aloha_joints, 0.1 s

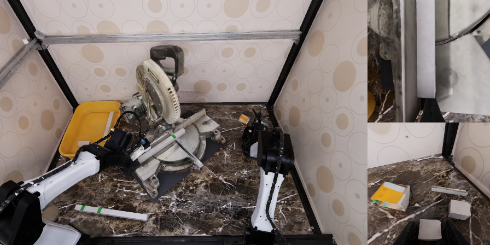R joints -11 130 62 44 9 5, 541 -439 19, 85 -34 -41, -38 -93 -1, 41. L joints -28 83 56 -36 2 24, 299 140 111, 37 -24 -90, -77 -63 -14, 0. Camera -129 -65 882, 64 0 -77, -1 -100 -1
[-0.484, 1.451, 0.973, -0.630, 0.034, 0.423, 0.00, -0.192, 2.276, 1.090, 0.765, 0.165, 0.089, 0.43]

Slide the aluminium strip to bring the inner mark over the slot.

[-0.483, 1.445, 0.970, -0.635, 0.034, 0.423, 0.00, -0.192, 2.276, 1.090, 0.765, 0.165, 0.089, 0.44]
